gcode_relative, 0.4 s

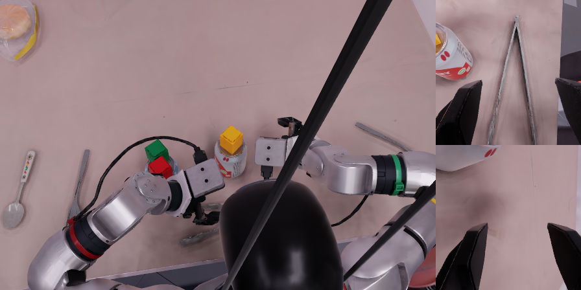R 330 -120 112, 75 19 -64, 66 -16 73, 53. L 220 28 121, 11 -71 -69, -99 -13 -3, 65. Camera -105 94 906, 48 -10 -87, -20 -98 0

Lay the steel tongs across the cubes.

T1 G91 G1 X1.5 Y-6.7 Z-3.1 A-3.8 B-0.7 C2.1 S26.3
T2 G91 G1 X2.7 Y-13.9 Z-18.2 A1.0 B1.1 C-1.8 S66.0
